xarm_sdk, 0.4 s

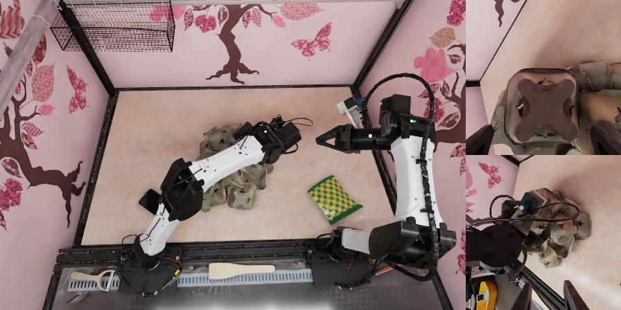R 259 -230 296, 35 74 -57, 24 -66 -71, 29. L 347 -27 172, 69 25 -69, -42 -63 -65, 93. Camera -126 47 917, 49 -2 -87, -4 -100 0
right.set_servo_cartesian([259.2, -230.1, 295.7, -128.9, -24.2, -7.0])
right.set_gripper_position(265)
left.set_servo_cartesian([347.2, -27.5, 172.1, -136.5, -19.3, -50.9])
left.set_gripper_position(850)

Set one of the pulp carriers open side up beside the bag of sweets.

right.set_servo_cartesian([259.0, -230.1, 295.6, -128.9, -24.2, -7.0])
right.set_gripper_position(254)
left.set_servo_cartesian([361.8, -30.2, 166.4, -138.6, -21.6, -51.2])
